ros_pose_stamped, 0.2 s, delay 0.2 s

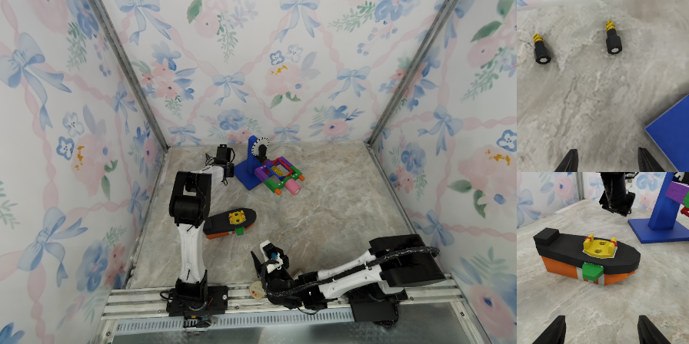R 118 88 128, 85 46 -26, 48 -88 0, 55. L 546 251 46, 67 12 -74, 4 -99 -13, 45. Camera -123 113 859, 62 -3 -78, -5 -100 1
right_pose: {position: {x: 0.1183, y: 0.0876, z: 0.1275}, orientation: {x: -0.767, y: -0.198, z: -0.592, w: 0.150}}
right_gripper: {position: 0.0553}
left_pose: {position: {x: 0.5455, y: 0.2514, z: 0.0455}, orientation: {x: -0.932, y: 0.006, z: -0.357, w: 0.068}}
left_gripper: {position: 0.0455}

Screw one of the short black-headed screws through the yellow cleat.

right_pose: {position: {x: 0.1184, y: 0.0877, z: 0.1275}, orientation: {x: -0.767, y: -0.198, z: -0.592, w: 0.150}}
right_gripper: {position: 0.0563}
left_pose: {position: {x: 0.5894, y: 0.2392, z: 0.0634}, orientation: {x: -0.894, y: -0.053, z: -0.444, w: 0.042}}
left_gripper: {position: 0.0457}
